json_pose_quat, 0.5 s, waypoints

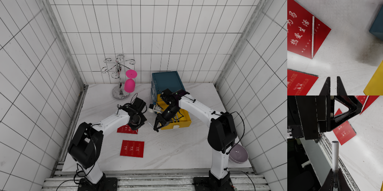R 254 -5 171, -39 59 -71, 48 -53 -70, 9. L 317 79 102, 26 -27 -93, 48 -80 36, 9. Camera -125 73 906, 64 -1 -77, -1 -100 1
{"right": {"position": [0.254, -0.005, 0.171], "rotation": [0.373, -0.869, -0.313, 0.089], "gripper": 0.009}, "left": {"position": [0.317, 0.079, 0.102], "rotation": [0.166, 0.944, 0.269, 0.089], "gripper": 0.009}}

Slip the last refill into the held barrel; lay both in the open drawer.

{"right": {"rotation": [0.373, -0.867, -0.317, 0.088], "gripper": 0.000}, "left": {"position": [0.335, 0.114, 0.034], "rotation": [0.003, 0.982, 0.191, 0.004]}}
